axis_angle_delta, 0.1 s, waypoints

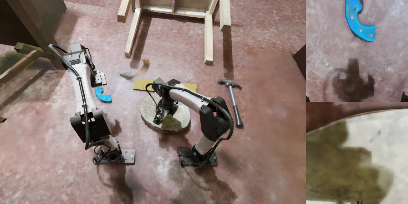R 222 -51 84, -4 -3 -100, 54 84 -5, 1. L 287 325 243, 21 9 -97, 34 -94 -1, 90. Camera -162 40 915, 48 -1 -88, 2 -100 2

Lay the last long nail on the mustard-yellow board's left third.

right position: 0.5 0.4 1.5; rotation: 0.36 -0.82 -0.44 2.0; gripper: 0.0
left position: 0.1 0.0 0.0; rotation: -0.56 -0.33 -0.76 0.2; gripper: 9.2
